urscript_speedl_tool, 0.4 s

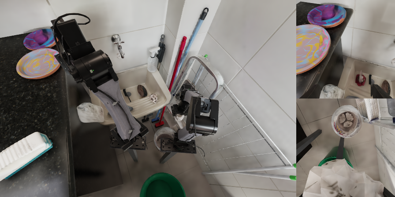R 228 837 373, 0 100 -2, 100 0 10, 72. L -252 349 381, -55 49 68, 78 0 63, 69. Camera 1055, 2 86 51, 100 -2 0

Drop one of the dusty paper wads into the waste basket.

speedl(in_tool([-0.001, -0.001, 0.001, 0.00, 0.00, 0.00]), a=5) # right
rq_move(64) # right
speedl(in_tool([0.000, 0.000, 0.000, 0.00, 0.00, 0.00]), a=5) # left
rq_move(63) # left
